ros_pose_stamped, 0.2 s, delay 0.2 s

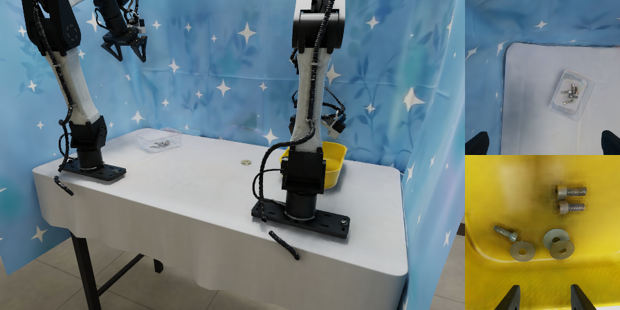R 297 -238 72, -6 5 -100, -100 5 7, 43. L 269 349 307, 45 1 -89, 2 -100 0, 94. Camera -552 -388 370, 85 38 -37, 40 -91 0
right_pose: {position: {x: 0.2966, y: -0.2382, z: 0.0723}, orientation: {x: 0.687, y: -0.725, z: -0.039, w: 0.006}}
right_gripper: {position: 0.0433}
left_pose: {position: {x: 0.2693, y: 0.3494, z: 0.3069}, orientation: {x: -0.973, y: -0.011, z: -0.231, w: 0.005}}
left_gripper: {position: 0.0939}

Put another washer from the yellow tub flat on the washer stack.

right_pose: {position: {x: 0.3130, y: -0.2420, z: 0.0626}, orientation: {x: 0.675, y: -0.737, z: -0.028, w: -0.029}}
right_gripper: {position: 0.0434}
left_pose: {position: {x: 0.2692, y: 0.3493, z: 0.3070}, orientation: {x: -0.973, y: -0.011, z: -0.231, w: 0.005}}
left_gripper: {position: 0.0940}
